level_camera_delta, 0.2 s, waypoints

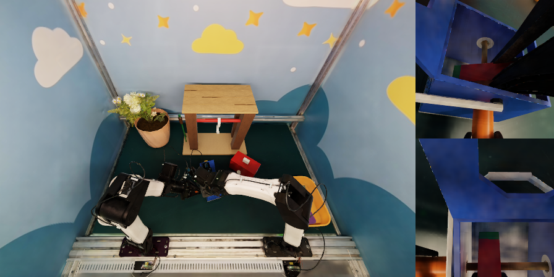R 28 809 347, -11 93 35, 96 0 29, 16. L -27 828 340, 89 46 3, 27 -48 -84, 15. Camera 884, 2 77 64, 100 -2 0

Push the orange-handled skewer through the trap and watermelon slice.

R499500500500500501484 L508500503500500500485
